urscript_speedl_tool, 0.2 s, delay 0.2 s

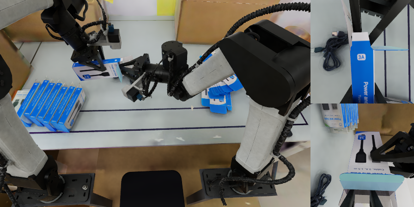R -99 418 412, -95 15 27, -14 -99 3, 21. L -165 401 411, 41 91 -2, 4 -4 -100, 22. Camera 554, 2 83 55, 100 -2 0

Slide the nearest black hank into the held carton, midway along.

speedl(in_tool([-0.002, 0.005, -0.078, 0.03, -0.30, 0.05]), a=5) # right
rq_move(178) # right
speedl(in_tool([0.008, 0.006, 0.002, -0.02, 0.01, 0.00]), a=5) # left
rq_move(203) # left
